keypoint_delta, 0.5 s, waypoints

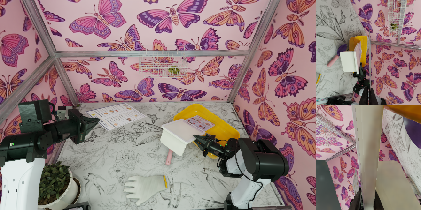R 197 701 460, -83 1 55, -26 88 -40, 12. L -212 457 369, 59 43 68, 27 -90 34, 0. Camera 852, 1 71 70, 100 -2 0

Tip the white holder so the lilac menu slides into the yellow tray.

R480492496497511497503490506 L500500500499504498501496501
